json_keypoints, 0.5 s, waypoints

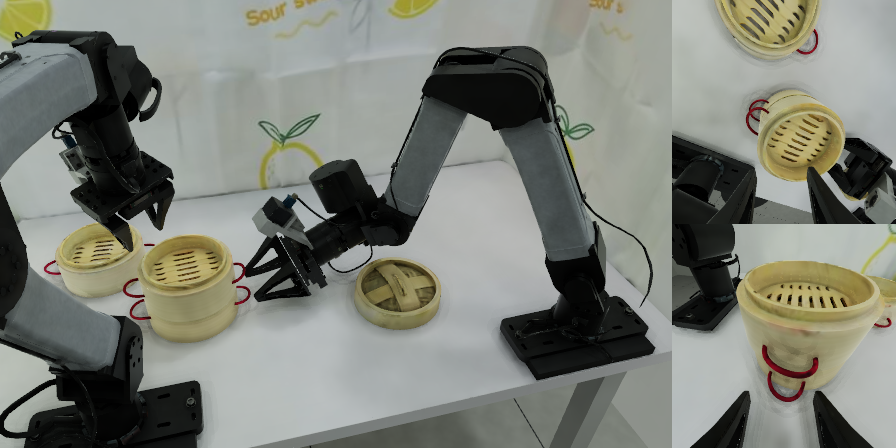R 174 117 42, -17 93 -34, 98 17 -1, 55. L 174 257 164, 14 -4 -99, 59 -80 12, 45. Camera -422 148 595, 77 -20 -60, -25 -97 0
{"right": {"points": [194.6, 5.8, 82.6, 137.7, 110.5, 42.5, 211.3, 123.5, 41.9]}, "left": {"points": [156.3, 261.9, 282.8, 192.9, 230.6, 168.2, 154.5, 282.8, 160.2]}}

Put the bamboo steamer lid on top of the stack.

{"right": {"points": [165.1, -94.3, 159.0, 144.2, 6.0, 86.0, 218.8, -6.3, 86.9]}, "left": {"points": [313.8, 288.3, 219.4, 339.3, 261.8, 100.6, 319.9, 324.4, 100.5]}}
